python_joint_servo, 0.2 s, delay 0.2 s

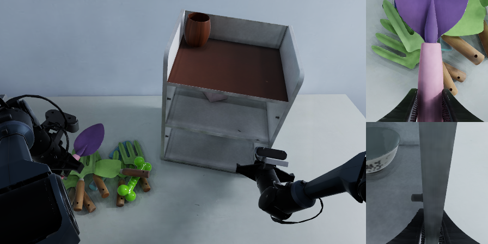R joints 48 114 -39 73 -56 -22, 364 -161 68, 87 -24 -43, -26 -97 1, 11. L joints 24 91 -66 -11 65 55, 298 399 151, 19 -10 -98, -43 -90 1, 24. Camera -111 182 728, 70 -12 -71, -9 -99 8
right.servo_j([0.830, 1.992, -0.680, 1.278, -0.976, -0.381])
right.gripper.move(0.011)
left.servo_j([0.420, 1.586, -1.146, -0.184, 1.127, 0.957])
left.gripper.move(0.024)

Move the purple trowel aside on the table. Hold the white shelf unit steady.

right.gripper.move(0.000)
left.servo_j([0.647, 1.749, -1.173, -0.241, 0.918, 0.840])
left.gripper.move(0.000)
